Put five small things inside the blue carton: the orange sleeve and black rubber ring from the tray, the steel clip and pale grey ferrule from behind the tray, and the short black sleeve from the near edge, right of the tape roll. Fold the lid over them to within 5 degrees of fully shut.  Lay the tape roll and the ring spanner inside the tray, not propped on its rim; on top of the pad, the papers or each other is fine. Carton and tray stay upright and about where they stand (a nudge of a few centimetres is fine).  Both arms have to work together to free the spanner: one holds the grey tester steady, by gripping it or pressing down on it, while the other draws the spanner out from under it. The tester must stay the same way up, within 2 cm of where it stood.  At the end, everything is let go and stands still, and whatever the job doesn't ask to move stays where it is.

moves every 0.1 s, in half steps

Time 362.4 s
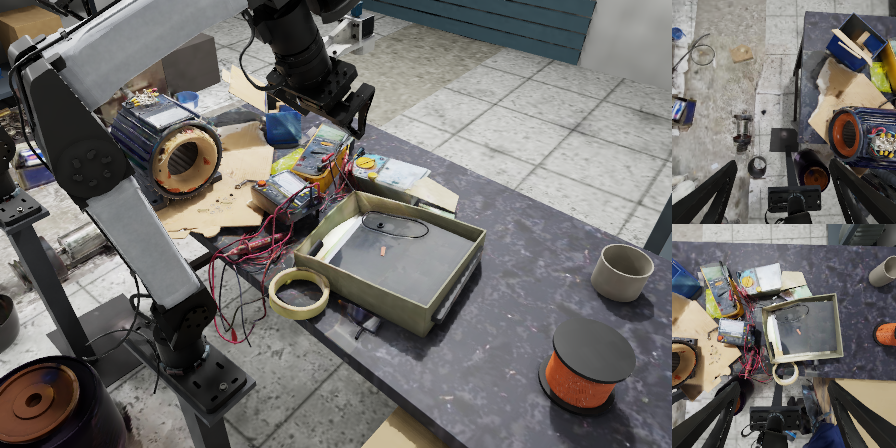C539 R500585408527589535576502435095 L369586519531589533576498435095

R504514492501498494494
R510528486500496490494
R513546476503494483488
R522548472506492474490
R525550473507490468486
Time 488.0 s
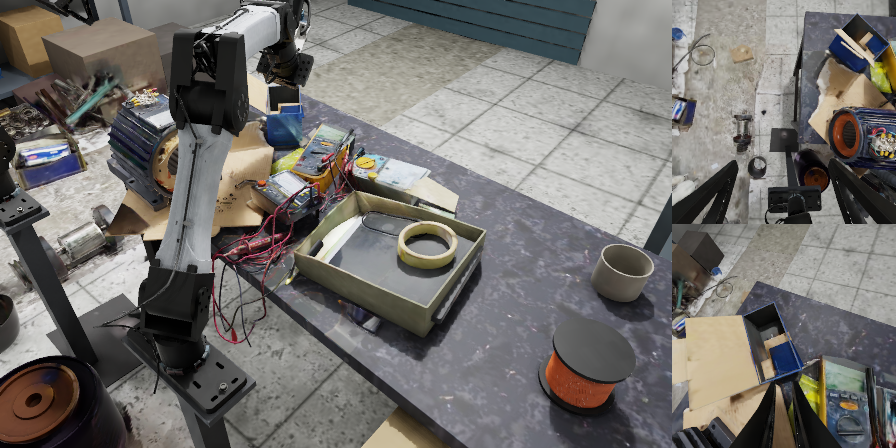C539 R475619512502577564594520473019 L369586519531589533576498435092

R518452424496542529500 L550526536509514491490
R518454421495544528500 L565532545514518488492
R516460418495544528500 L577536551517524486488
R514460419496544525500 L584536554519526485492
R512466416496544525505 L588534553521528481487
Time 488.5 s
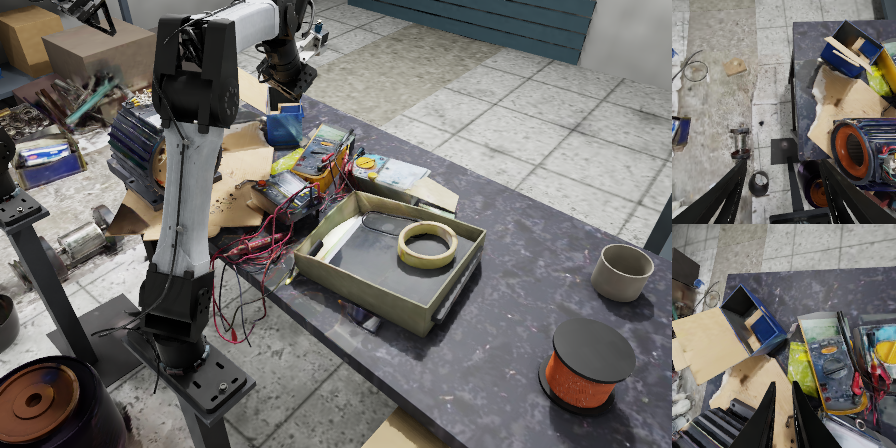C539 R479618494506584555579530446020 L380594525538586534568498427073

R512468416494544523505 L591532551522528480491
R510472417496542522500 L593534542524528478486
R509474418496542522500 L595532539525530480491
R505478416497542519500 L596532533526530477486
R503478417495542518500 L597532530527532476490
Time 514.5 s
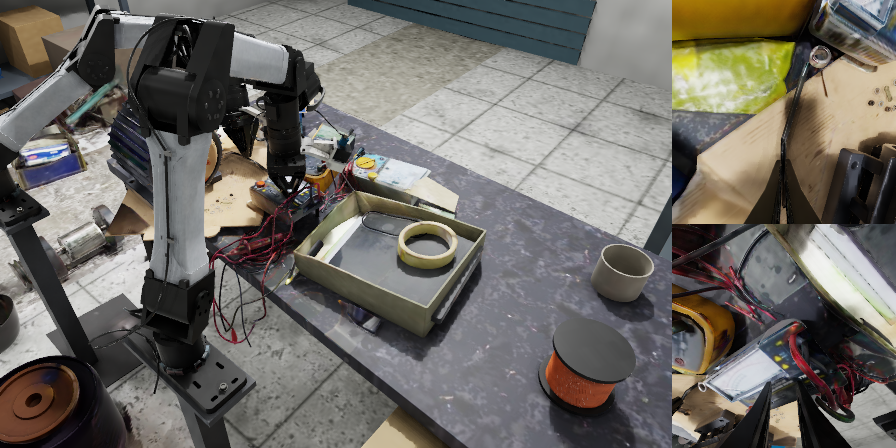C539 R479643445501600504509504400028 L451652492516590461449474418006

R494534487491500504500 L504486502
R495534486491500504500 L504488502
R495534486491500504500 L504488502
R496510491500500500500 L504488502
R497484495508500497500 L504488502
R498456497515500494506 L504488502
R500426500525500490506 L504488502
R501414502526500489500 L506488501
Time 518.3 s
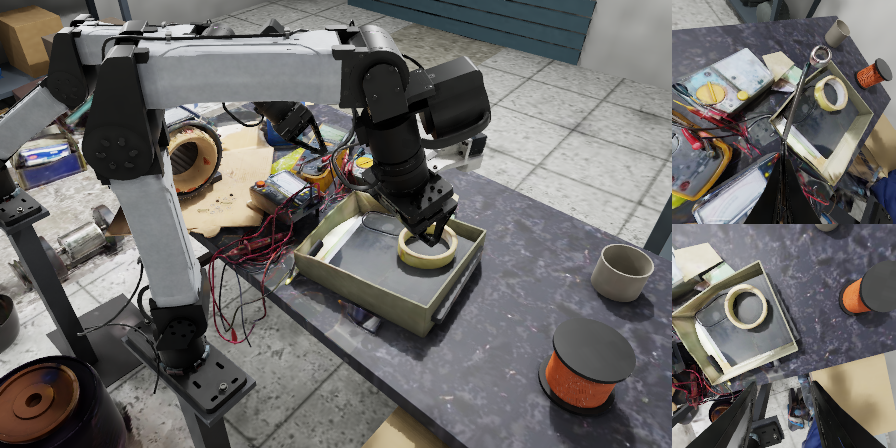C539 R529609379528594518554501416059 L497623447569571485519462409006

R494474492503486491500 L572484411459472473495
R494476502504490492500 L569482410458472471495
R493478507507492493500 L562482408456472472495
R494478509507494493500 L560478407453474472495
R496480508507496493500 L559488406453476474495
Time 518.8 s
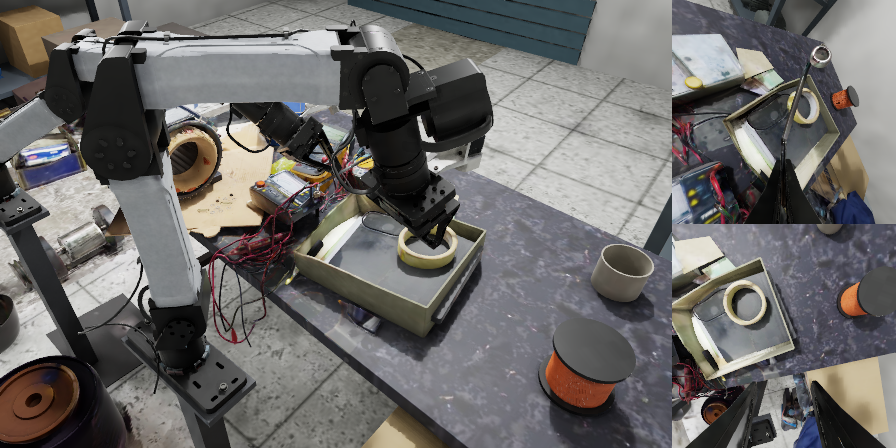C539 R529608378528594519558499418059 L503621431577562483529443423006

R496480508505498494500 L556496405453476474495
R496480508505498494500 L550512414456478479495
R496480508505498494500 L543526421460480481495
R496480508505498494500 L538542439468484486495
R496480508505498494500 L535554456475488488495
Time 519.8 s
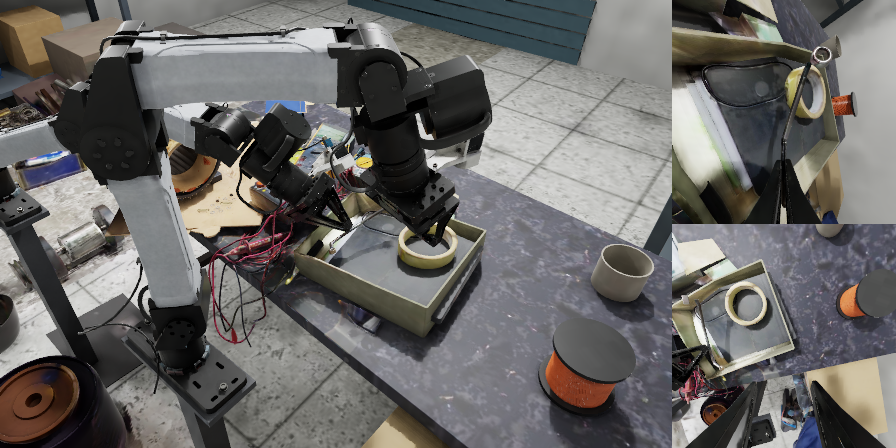C539 R529607378529594519558499419059 L507639416578560482541430442006

R497486507507500495500 L520518483493500490495
R497488507505500497500 L520520483493500490495
R497490507505498497500 L520522483493500490495
R497490507505500497500 L520524483493500490495
R497490507505500497500 L520520483493500490495
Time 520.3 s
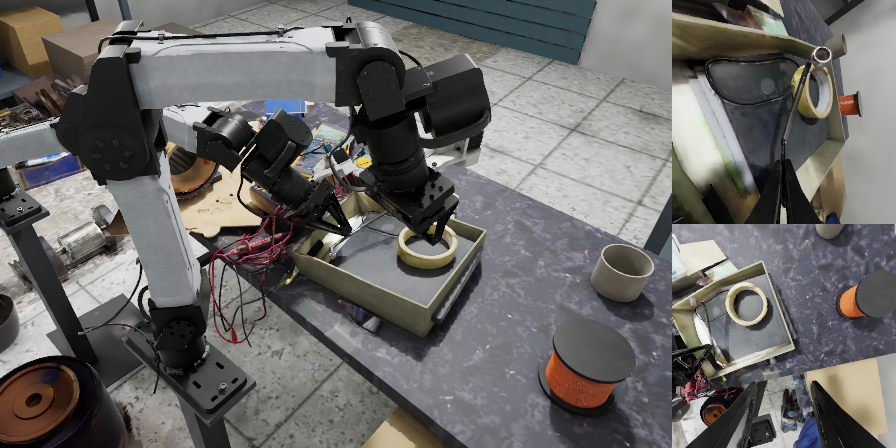C539 R529607378529594520558499419059 L507642416577561482542430442006

R497490507505500497500 L519522485493500490495
R497490507505500497500 L519522485495500489495
R497490507505500497500 L519522485495502489495
R498490504 L517522483496500491495
R498492504 L519516485496502491495
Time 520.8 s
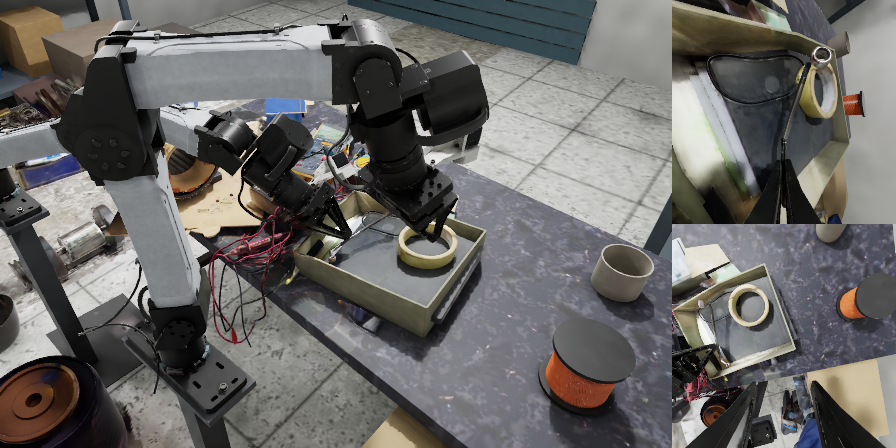C539 R529606379530593521558500419059 L507644416577562482543431442006

L519514485495502489495
L519512485495500489495
L517508483495502489495
L517508483495502489495
L519508485495502489495
L517508483495502489495
L517508483495502489495
L517508483495502489495
L517508483495502489495
L517508483495502489495
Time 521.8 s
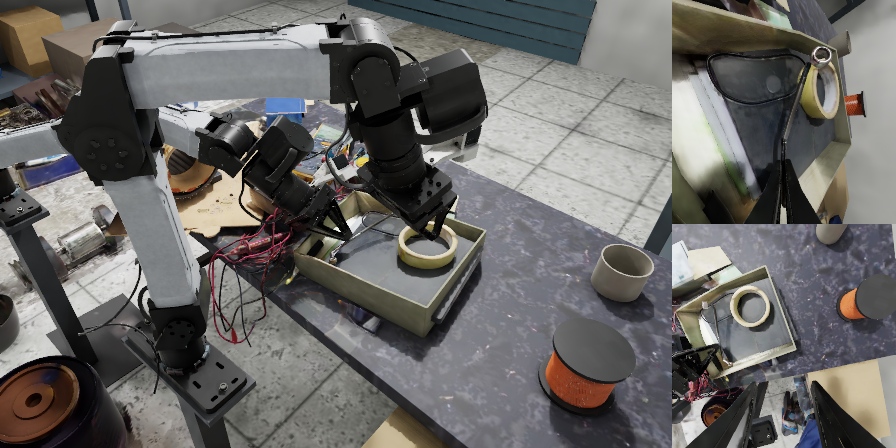C539 R529605379530593522558500419059 L508645416577561482542430442006

L517508486493500490495
L515504490494500492495
L511496492495500493495
L508492494497502495495
L508492494497502495495
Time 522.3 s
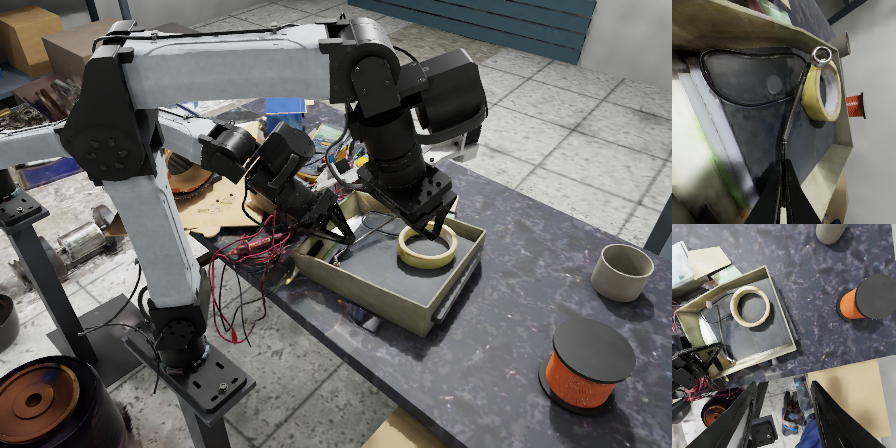C539 R529605379530593522558500419059 L509647416578560482541429443006

L507492493
L506492491
L506492491
L505492494
L505492494
L505492494
L504492492
L504492492
L504492492497502495514
L505492494497502495514
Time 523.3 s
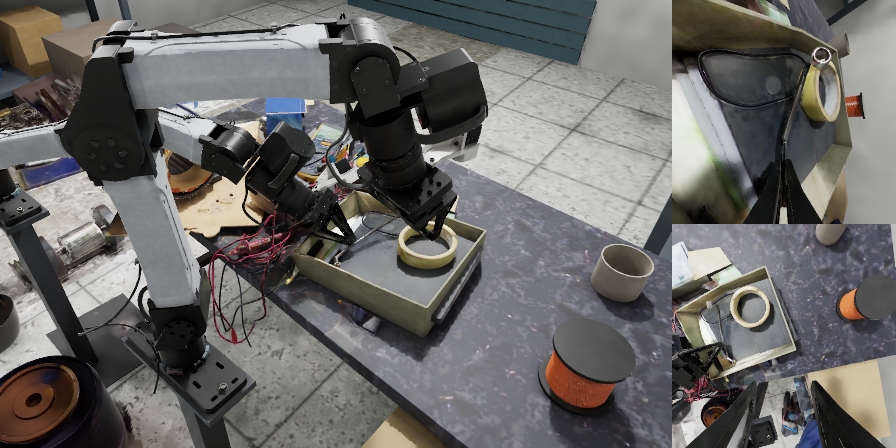C539 R529605379530593522558500419059 L510646415579558482540428444012

L505494494498502497511
L498506497
L497504495
L498506497
L499484496499502498505
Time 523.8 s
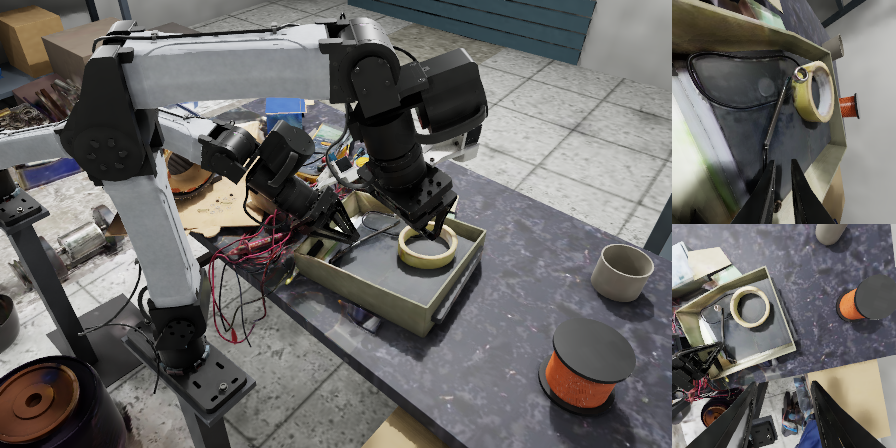C539 R529605379530593522558500419059 L510645415580557481539427444019

L501462494498502494505
L501430494498502490511
L502402496497500485508
L499382498496500483510
L499364498495500482506
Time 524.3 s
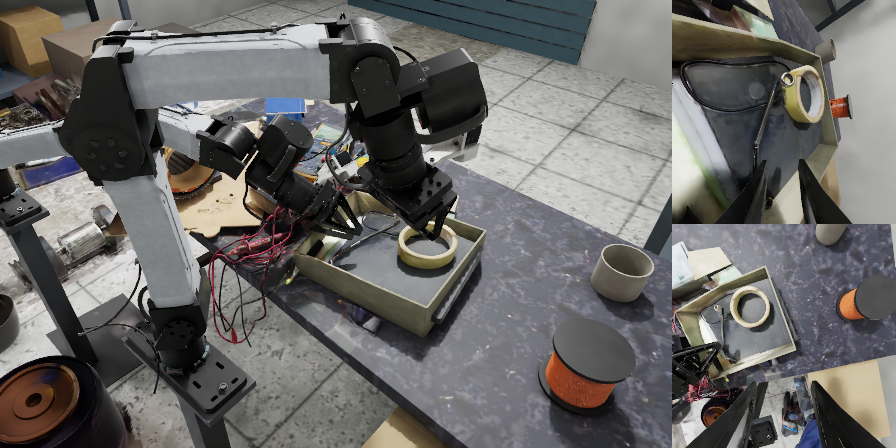C539 R529605379530593522558500419059 L511640414582554481537425444034

L497358500495500479508
L497364500496500481505
L494380499496500483506
L494394499497500485500
L493408500496500488500
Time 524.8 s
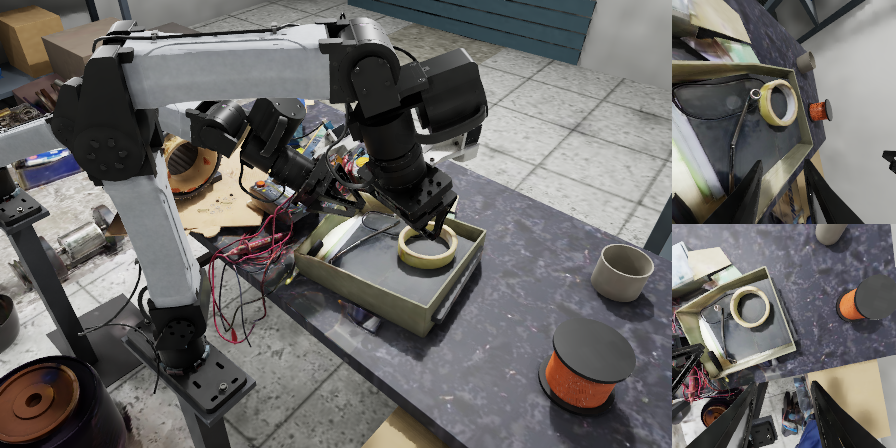C539 R529605379530593522558500419059 L511628414585549480532422446043

L494412502496500488500
L494416502496500488500
L494420499498500490500
L494428499498500490500
L494432499498500490500
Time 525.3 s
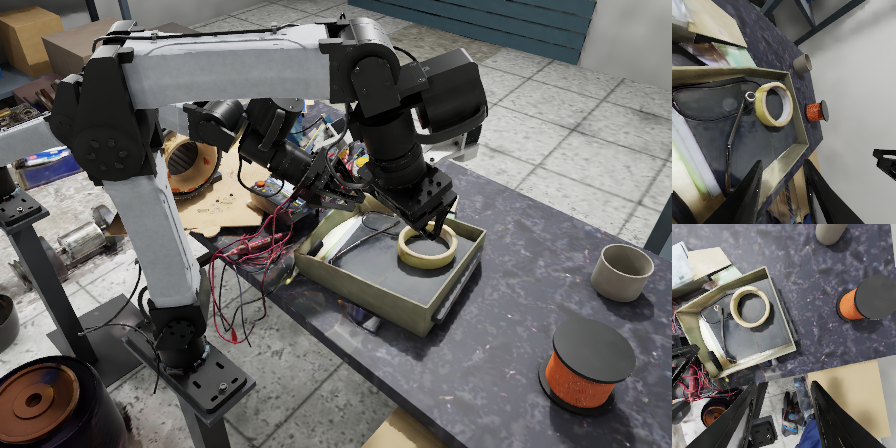C539 R529605379530593522558500419059 L511625414585548480531422446043

L496434501498500490500
L496436501498500490500
L496434501498500490500
L494434499498500490500
L496434498498500490500
L496434498498500490500
L496434501498500490500
L497434502498500490500
L496434501498500490500
L497434500498500490500
L496434498498500490500
L497434500498500490500
L497434500498500490500
L497434500498500490500
L497434500498500490500
L497434500498500490500
L496436501498500490500
L497444500499500491500
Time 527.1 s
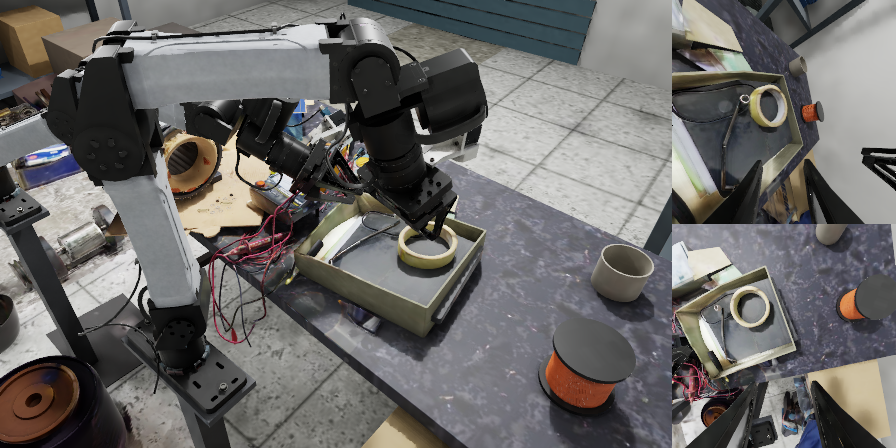C539 R529605379530593522558500419059 L510619414587545479529421446043

L498466501
L500496500
L500514500
L500514500
L500516500
L500514500
L500514500
L501516502
L500514500
L500514500
L500514500
L500514500
L501514502
L500514500
L501514502
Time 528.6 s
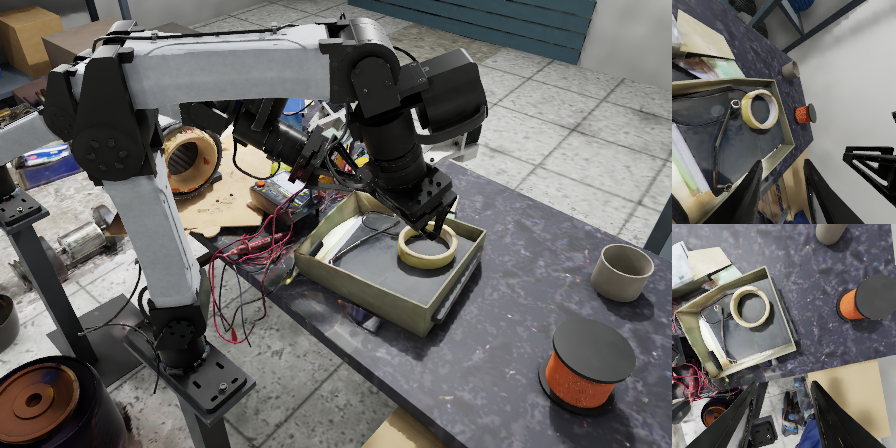C539 R529605379530593522558500419059 L510615414588543479527420447043

L500514500
L500514500
L500514500
L500514500
L500514500
L500514500
L500514500
L500514500
L500514500
L500512500
L500512500
L502510499
L500508500
L500508500
L502508499
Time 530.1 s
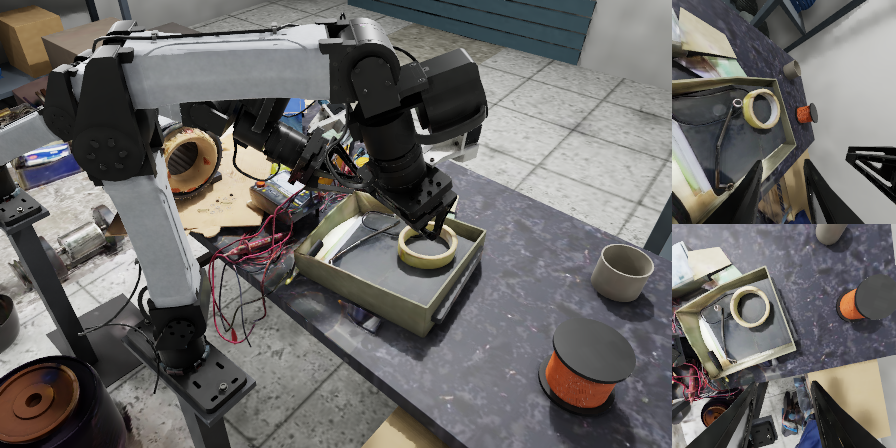C539 R529605379530593522558500419059 L510616414587544479527420447043

L502506499
hold
L502504499
L502504499
L502504499
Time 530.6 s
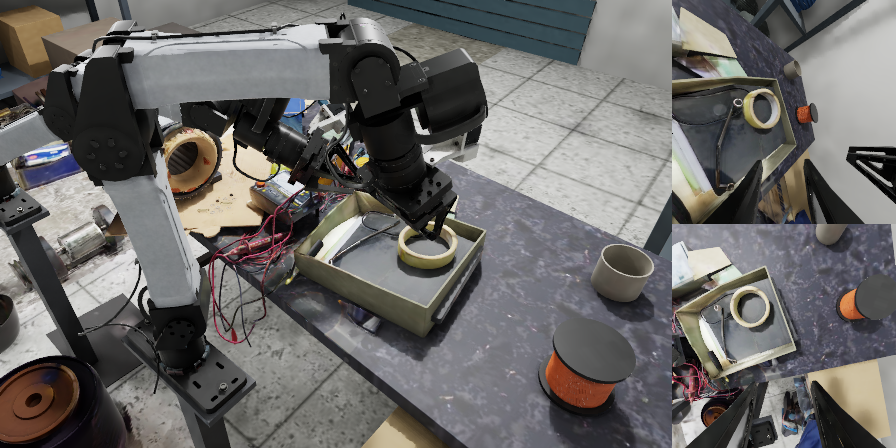C539 R529605379530593522558500419059 L510616415587544479528420447043

L502504499
L502504499
L502504499
L503504500
L502504499
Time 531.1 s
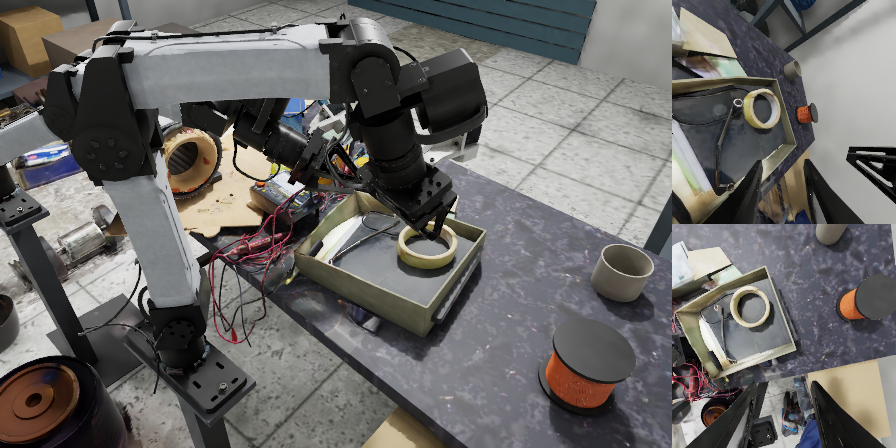C539 R529605379530593522558500419059 L510616415587544479528420447043

hold
hold
L502504499
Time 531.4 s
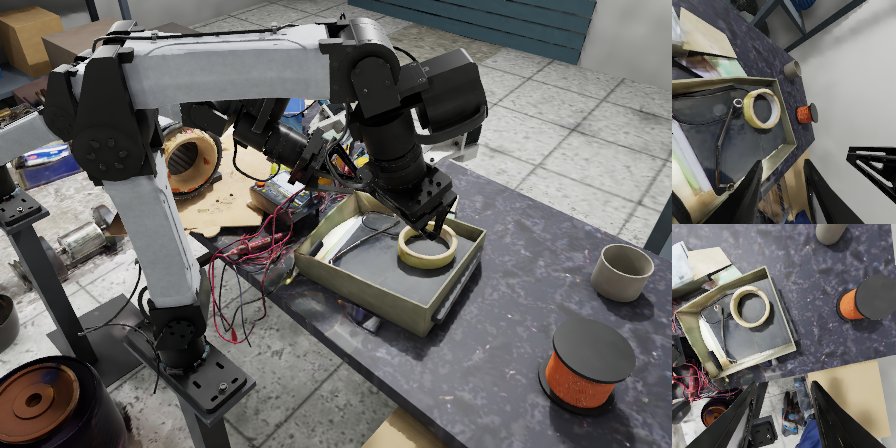C539 R529605379530593522558500419059 L510616415587544479528420447043

done
